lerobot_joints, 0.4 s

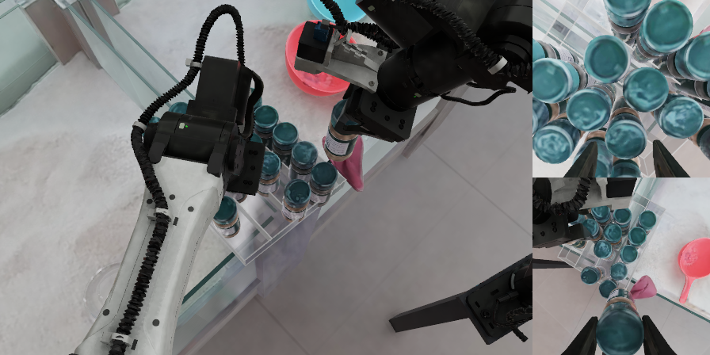R joints 30 90 98 -72 -6 -12, 302 -115 254, 32 31 -89, 69 -73 -1, 39. L joints -39 113 100 -59 -1 0, 352 30 129, 24 -18 -95, -62 -79 -1, 48. Camera 101 103 771, 31 -16 -94, -47 -88 0
{"right_j1.pos": 29.8, "right_j2.pos": 89.9, "right_j3.pos": 97.5, "right_j4.pos": -71.9, "right_j5.pos": -6.4, "right_j6.pos": -11.9, "right_grip.pos": 42, "left_j1.pos": -38.6, "left_j2.pos": 113.3, "left_j3.pos": 100.3, "left_j4.pos": -59.5, "left_j5.pos": -0.7, "left_j6.pos": -0.4, "left_grip.pos": 52}

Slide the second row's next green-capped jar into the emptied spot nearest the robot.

{"right_j1.pos": 30.1, "right_j2.pos": 89.9, "right_j3.pos": 97.9, "right_j4.pos": -71.9, "right_j5.pos": -6.0, "right_j6.pos": -11.7, "right_grip.pos": 30, "left_j1.pos": -38.7, "left_j2.pos": 115.0, "left_j3.pos": 100.4, "left_j4.pos": -59.3, "left_j5.pos": -0.3, "left_j6.pos": -0.7, "left_grip.pos": 53}
